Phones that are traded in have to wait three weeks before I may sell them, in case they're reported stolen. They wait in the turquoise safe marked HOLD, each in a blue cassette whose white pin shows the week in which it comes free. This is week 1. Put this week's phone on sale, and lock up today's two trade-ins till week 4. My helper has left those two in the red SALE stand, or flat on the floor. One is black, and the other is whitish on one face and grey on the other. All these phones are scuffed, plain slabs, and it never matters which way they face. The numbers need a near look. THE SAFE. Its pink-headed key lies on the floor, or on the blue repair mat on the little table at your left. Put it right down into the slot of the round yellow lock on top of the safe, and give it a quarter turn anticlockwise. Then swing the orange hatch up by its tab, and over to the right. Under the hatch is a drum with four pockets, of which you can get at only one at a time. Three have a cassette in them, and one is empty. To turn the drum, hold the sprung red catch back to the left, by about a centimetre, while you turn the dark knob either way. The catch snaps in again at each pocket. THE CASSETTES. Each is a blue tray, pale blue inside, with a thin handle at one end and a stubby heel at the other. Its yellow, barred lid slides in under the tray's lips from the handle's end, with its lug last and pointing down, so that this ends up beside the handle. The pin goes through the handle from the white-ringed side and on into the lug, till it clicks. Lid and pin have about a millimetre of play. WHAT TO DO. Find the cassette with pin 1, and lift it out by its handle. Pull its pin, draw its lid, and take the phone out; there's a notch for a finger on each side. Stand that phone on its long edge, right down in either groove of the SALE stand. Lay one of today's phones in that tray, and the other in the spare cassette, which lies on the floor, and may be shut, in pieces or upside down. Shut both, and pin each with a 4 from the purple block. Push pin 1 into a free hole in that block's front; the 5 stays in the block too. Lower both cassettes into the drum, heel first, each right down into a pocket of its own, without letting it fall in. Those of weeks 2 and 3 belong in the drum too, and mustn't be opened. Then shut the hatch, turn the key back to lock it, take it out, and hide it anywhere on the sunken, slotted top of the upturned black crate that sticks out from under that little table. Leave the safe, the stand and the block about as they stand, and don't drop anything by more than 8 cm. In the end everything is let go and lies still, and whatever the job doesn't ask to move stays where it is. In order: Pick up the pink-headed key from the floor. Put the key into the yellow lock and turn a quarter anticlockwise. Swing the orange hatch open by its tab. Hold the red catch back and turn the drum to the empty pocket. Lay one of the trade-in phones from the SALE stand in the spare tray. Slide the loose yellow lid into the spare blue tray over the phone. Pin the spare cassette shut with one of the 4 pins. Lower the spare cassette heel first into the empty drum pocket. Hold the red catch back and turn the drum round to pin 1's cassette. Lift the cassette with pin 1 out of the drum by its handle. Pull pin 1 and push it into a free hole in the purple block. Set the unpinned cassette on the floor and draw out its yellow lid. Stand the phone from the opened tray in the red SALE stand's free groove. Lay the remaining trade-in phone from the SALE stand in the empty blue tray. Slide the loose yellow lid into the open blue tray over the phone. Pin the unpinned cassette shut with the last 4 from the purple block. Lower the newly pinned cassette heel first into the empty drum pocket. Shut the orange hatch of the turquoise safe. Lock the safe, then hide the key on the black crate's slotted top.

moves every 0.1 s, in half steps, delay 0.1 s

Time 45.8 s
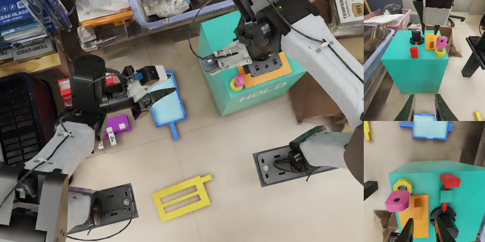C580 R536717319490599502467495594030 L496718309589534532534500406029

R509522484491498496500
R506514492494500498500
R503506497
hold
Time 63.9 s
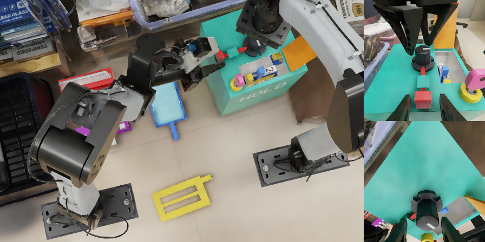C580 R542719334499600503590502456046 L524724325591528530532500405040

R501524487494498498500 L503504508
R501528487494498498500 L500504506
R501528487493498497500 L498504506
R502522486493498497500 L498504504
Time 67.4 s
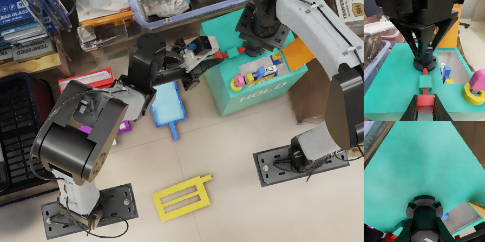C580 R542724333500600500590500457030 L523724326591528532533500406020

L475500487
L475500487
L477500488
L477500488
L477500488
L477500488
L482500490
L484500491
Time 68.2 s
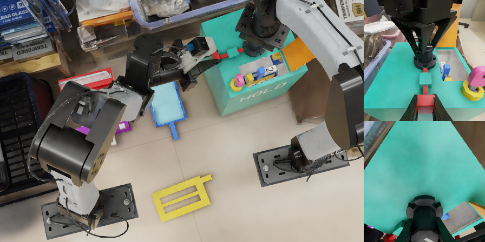C580 R542724333500600500590500457030 L522724326591528532533500406020

L480500490
L479502489
L479502489
L480502490
L482502490
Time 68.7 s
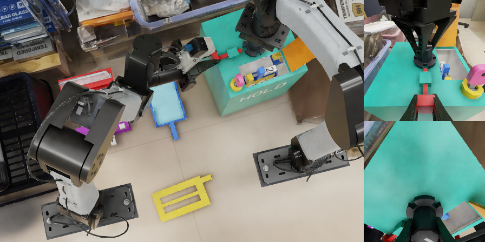C580 R542724333500600500590500457030 L522724325591528532533500406020

L482502490
L482502490
L482502490
L482502490
L482502490
R499500502502460501490 L482502490
R499500502502418501490 L482502490
R500500500500384500490 L482502490
R500500500500366500490 L482502490
R500500500502356501490 L482502490
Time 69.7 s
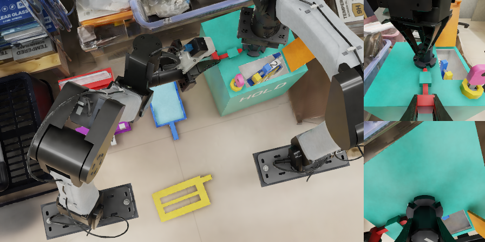C580 R542724333500600500600500492030 L522724325591528532533500406020

R500500500502352501490 L482502490
R500500500501358498490 L489502491
R500500500501372498490 L494502493
R502500501500390500490 L500502496
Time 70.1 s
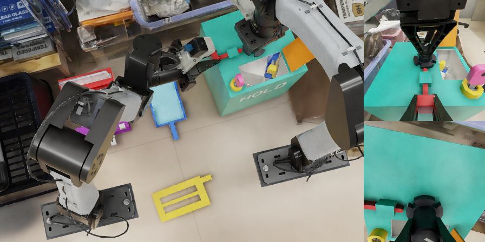C580 R542724333500600500582500557030 L522724325591528532533500406020

R502500501500420500490 L504502495
R502500501500446500490 L510502498
R502500501500464500490 L515502500
R502500501500470500490 L513502499500500500518
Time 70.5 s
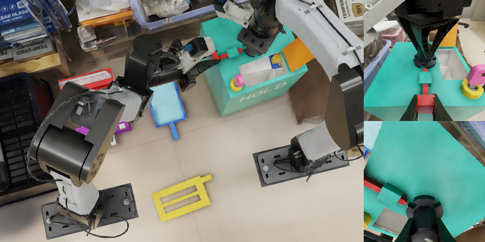C580 R542724333500600500554500584030 L522724325591528532533500406020

R502500501500470500490 L509502499500500500518
R502500501500478500490 L506502500500500500514
R502500501502488501490 L504502500
L504502500
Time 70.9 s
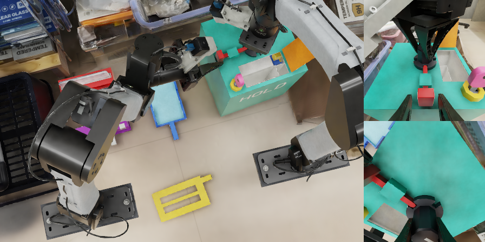C580 R542724333500600500543500591030 L522724326591527532533500406036

L504502500
L504504500
L504502500
L504502500
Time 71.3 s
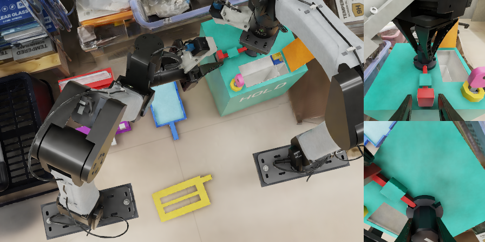C580 R542724333500600500541500591030 L523724326591527532533500406036

hold
hold
R503500499500500500519
R503500499500500500519
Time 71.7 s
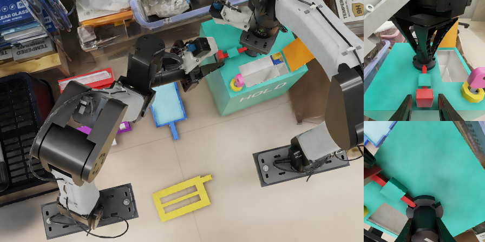C580 R542724333500600500541500591031 L523724325591528532533500406036

R501500498500500500516
hold
hold
hold
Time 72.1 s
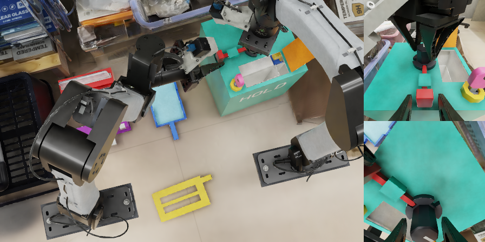C580 R542723333500600500540500592047 L523724326591528532533500406036

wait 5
L488498497
L478496495
R502492501 L467492491
R504484500 L457490484
R503474503500502500500 L434498477497502512500
R501466507 L418506472498504521500
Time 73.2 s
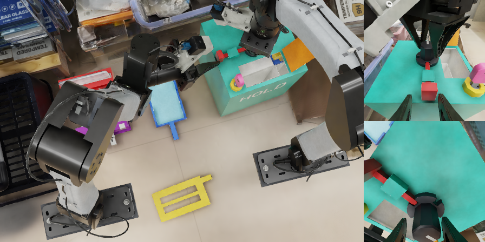C580 R543723332501600498541501591047 L519725326590530532535497406036

R496466516506502502500 L439496479506506516500
R490462518509502504500 L441498480510508517500
R488458514507504503500 L433514474503508523500
R485456511507504503500 L428510481505508524500
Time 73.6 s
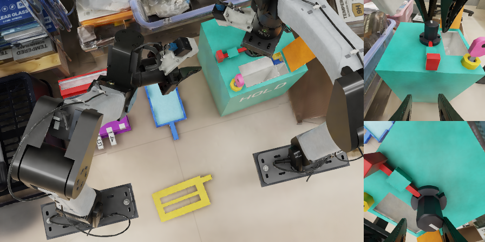C580 R544721330502600496542502591047 L508729323585543530536494407036

R460462496509510504500 L427502489512510524500
R440470477509516504500 L426500495513512525500
R433476468507520503500 L431494504518512525500
R433482459504526502500 L432494506520510526500
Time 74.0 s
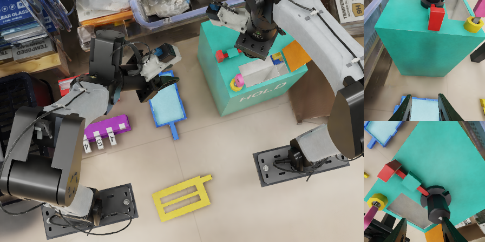C580 R539717328501600499545500589047 L496735319578558524535491407036

R435488453502530501500 L430498506517510527500
R431492447502532501500 L424504505514508530500
R453492463502528501500 L447496508515508521500
R453494461502528501500 L445500507514508523500
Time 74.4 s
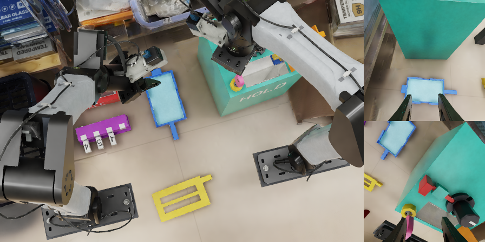C580 R528716320501600500554500584047 L485738318569569521534495406036

R448496454500528500500 L436506502509508525500
R434494444500530500500 L424512501506506528500
R455494462499526502500 L444508505509506521500
R452500465501528503500 L441514501505506524495
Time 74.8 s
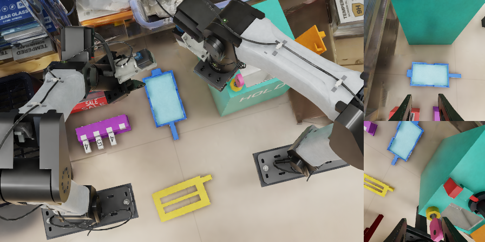C580 R520716312501600500563499578047 L476740318561577520532499405036

R441506460501528503500 L430524492499506528495
R437510454500528500500 L422528494497504529500
R435524460500530500493 L416532493497506533500
R435534464499532502493 L412532492496506535500
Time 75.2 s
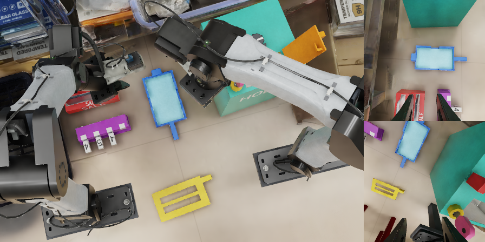C580 R513717304502600500572499570046 L466744317550585518531502405032

R442534467499530502495 L418530489495506533500
R453548467498528499494 L416530489492506534495
R460564466498528499495 L412532487492506536495
R470570468495524496500 L417530487492506534500
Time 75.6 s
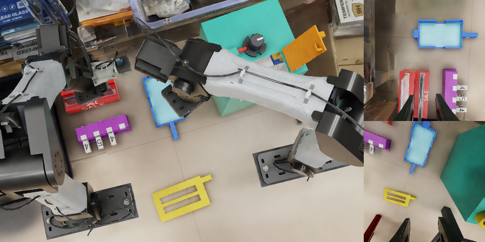C580 R504722299499600502580500560037 L454749317535593514530503405029

R482578471496522494494 L416530484492506534500
R484584476496522494494 L416530482491506533500
R488590476496520494500 L414530483491504533500
R490596476496520494500 L418530483489504532500
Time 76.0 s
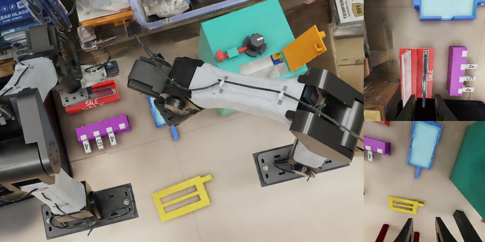C580 R500734296498600501586501550031 L442753315519598510528504404028

R492596477496518494500 L424530485490504530500
R495596476496518494500 L427532489492504529500
R500568480496512494500 L446522490495504522500
R500568480496512494500 L463524489495504513500
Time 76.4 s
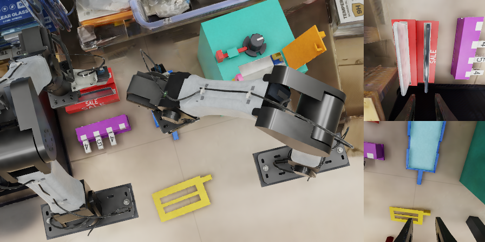C580 R498748294499600501591500542031 L431759314505600505527503404028

R491576481497512497500 L477530493495502507500
R492596477496514494500 L482540490494502504500
R505574478495510491500 L486528492495502502500
R504568480496510494500 L489514491
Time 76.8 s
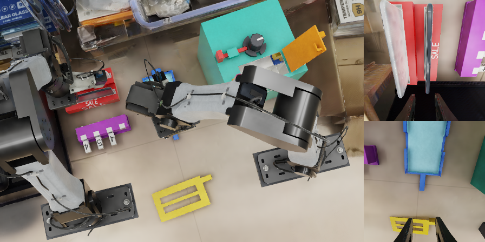C580 R497759292499600501593500536031 L428764313500600502525502403028

R496564483496510498500 L491502496
R497570481495510496500 L493500497
R507564479495508491500 L493500497
R503548482496506494500 L493500497
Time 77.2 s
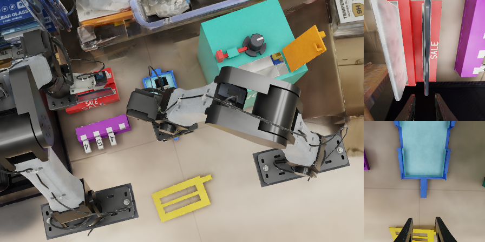C580 R496768291499600501595500530031 L428765313500600501525501403028

R502540486 L493500497
R501538487 L497500497
R503538488
R505536487
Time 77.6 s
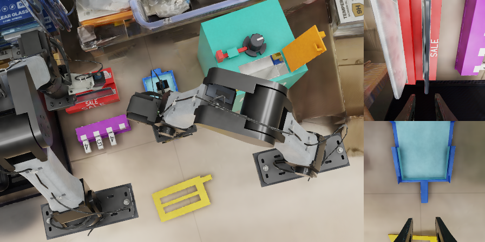C580 R495772291499600501596500528031 L427765313500600501525501403028

R505534487
R504534486
R505534487
R505530487
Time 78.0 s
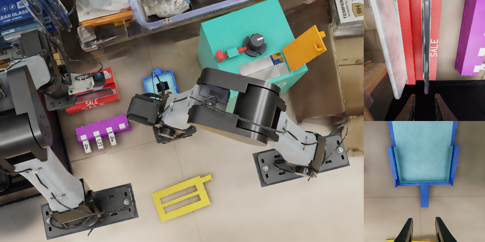C580 R495776291500600501596500527031 L427765313500600501524501403028

R505524487
R505520489
R505518489
R505518489
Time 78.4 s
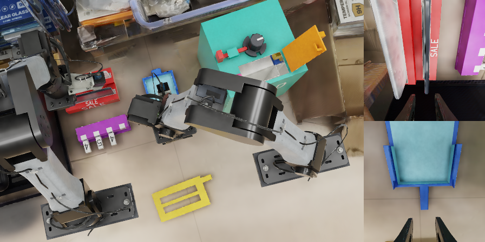C580 R495777290500600501596500527031 L427765313500600501524501403028

R505518489
R504512491
R500506494
R496502498
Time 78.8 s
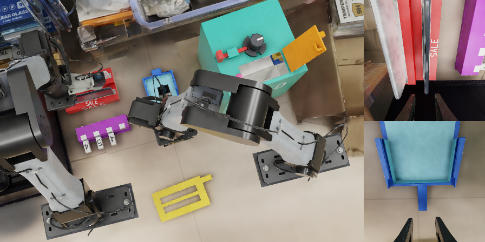C580 R496779289502600499596499528031 L427765313500600501524501403028

hold
hold
hold
R496498500
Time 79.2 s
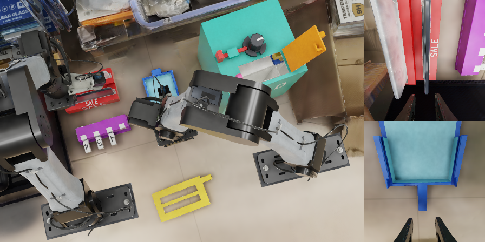C580 R497779289502600499596499528031 L427765313500600501524501403028

R496512500
R496524500
R500526500
R498522499502500501500
R496518500
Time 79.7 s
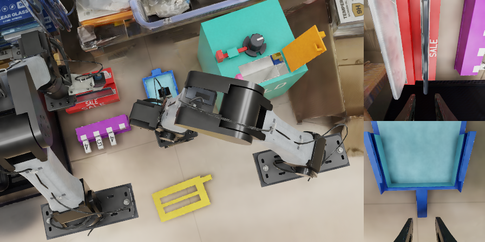C580 R497783289502600499596499529031 L427765312500600501524501403028

R497518501
R501512503
R501512503
R496512505
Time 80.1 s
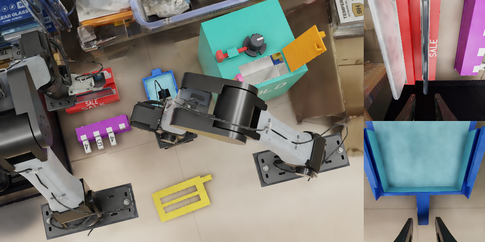C580 R497786288501600499596499529031 L427765312500600501524501403028

R497516503
R497512503501502503500
R494504504
R496500505
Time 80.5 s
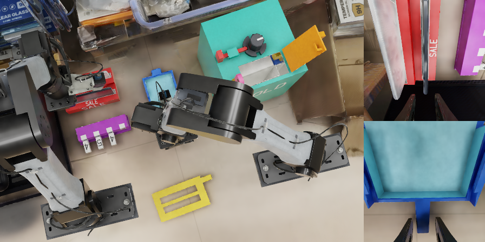C580 R496788288500600499596500529031 L427765312500600501524501403028

hold
hold
R501498503500502500469
R501498503500502500469
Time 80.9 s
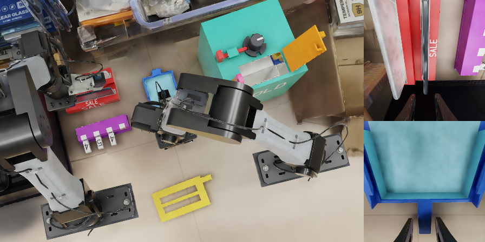C580 R496788288500600500596500529022 L427765312500600501524501403028

R501498503501502498488
R501498503501502498488
R499500502502502501488
hold
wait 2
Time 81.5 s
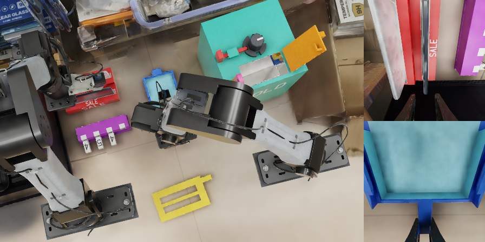C580 R496788288500600500596500528014 L427765312500600501524501403028

hold
R503494497501496498490
R507488494501494498490
R516488478500486500490
R524486462500478500490
R530486450500470500490
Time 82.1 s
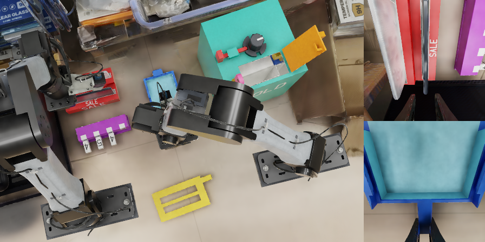C580 R498788287501600500596500529014 L427765312500600501524501403028

R525488450499470502490
R518488458498472504490
R510488470498478504490
R506488474498480504490
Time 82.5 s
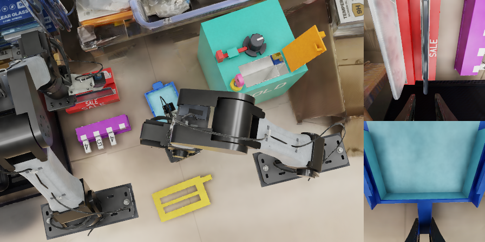C580 R503788280502600500591498541014 L427765312500600501524501403028

R504490476498482504490
R504490476498484504490
R506490476498484504490
R505490478497484503490
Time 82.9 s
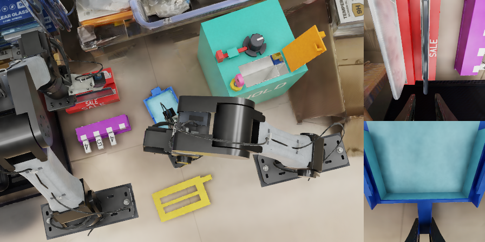C580 R504788277501600501589499546014 L427765312500600501524501403028

R504496480497486503490
R503500482497486503490
R502500484497488503490
R502500484497490501490
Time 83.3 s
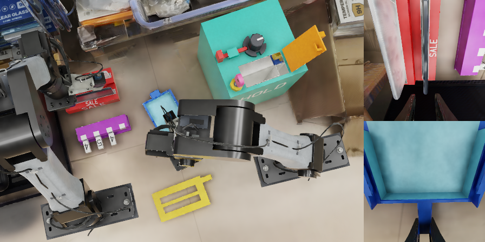C580 R505788276500600501588499548014 L427765312500600501524501403028

R502500484497490501490
R502500484496492500490
R504500484496492500490
R504500484496492500490
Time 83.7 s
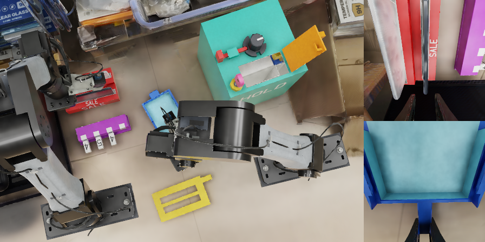C580 R505788276500600502587499549014 L427765312500600501524501403028

R504500484496492500490
R504500484496492500490
R504500484496492500490
R504500484496492500516
R502500484496492500516
R504500484496492500512
R505500489496494500500
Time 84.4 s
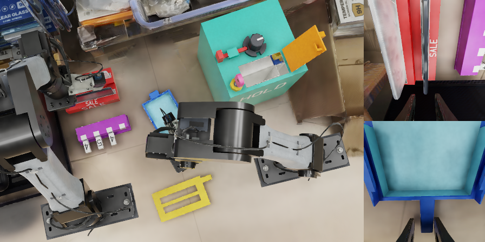C580 R505788275500600501586499550028 L427765312500600501524501403028

R505500493
R500498496
hold
hold
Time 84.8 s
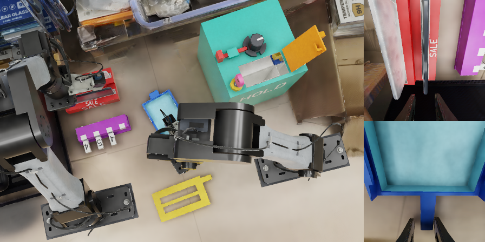C580 R505788274500600500585500552028 L427765312500600501524501403028

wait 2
L502512501497500501500
L504524500
L504534500
L506542492491500501500
